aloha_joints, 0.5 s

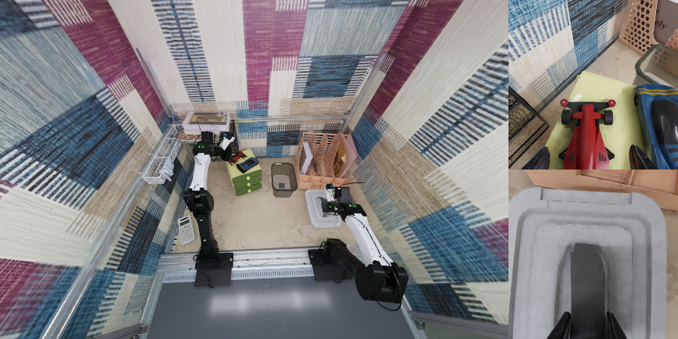R joints -7 53 41 -45 0 -5, 243 -336 132, 52 -6 -85, -4 -100 5, 24. L joints 1 124 137 -59 42 35, 537 199 301, 50 -67 -54, -79 -61 2, 62. Camera -118 75 925, 63 0 -78, -3 -100 -2
[0.011, 2.171, 2.388, -1.027, 0.737, 0.615, 0.68, -0.120, 0.929, 0.710, -0.785, -0.008, -0.091, 0.27]

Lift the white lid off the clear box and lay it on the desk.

[0.011, 2.171, 2.388, -1.027, 0.737, 0.615, 0.67, -0.186, 1.016, 0.556, -0.593, -0.077, -0.135, 0.19]
